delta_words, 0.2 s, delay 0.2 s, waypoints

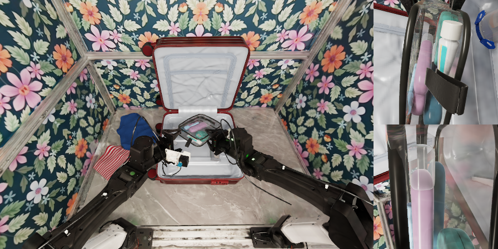R 92 577 414, -60 32 73, 2 92 -39, 36. L -34 552 362, 67 27 69, 0 93 -36, 94. Camera 805, 0 77 63, 100 0 0

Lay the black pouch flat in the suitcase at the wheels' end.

R left 6 up 12 away 2 tipaway 2 ccw 1 tipleft 2 close 22 L right 1 up 3 away 1 tipaway 0
